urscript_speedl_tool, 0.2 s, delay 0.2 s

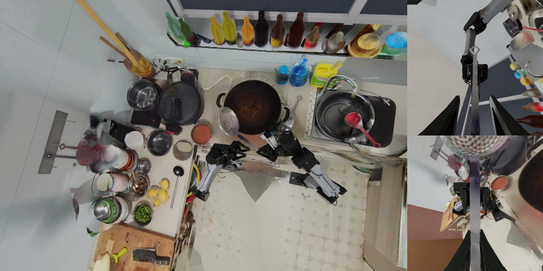R -15 1196 115, -91 42 3, 34 70 63, 15. L -84 1228 115, 94 -29 -17, 33 69 64, 51. Camera 1622, -25 95 17, 97 25 0

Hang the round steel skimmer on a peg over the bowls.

speedl(in_tool([0.000, 0.000, 0.000, 0.00, 0.00, 0.00]), a=5) # right
rq_move(255) # right
speedl(in_tool([-0.082, 0.019, 0.043, 0.03, -0.02, -0.01]), a=5) # left
rq_move(113) # left
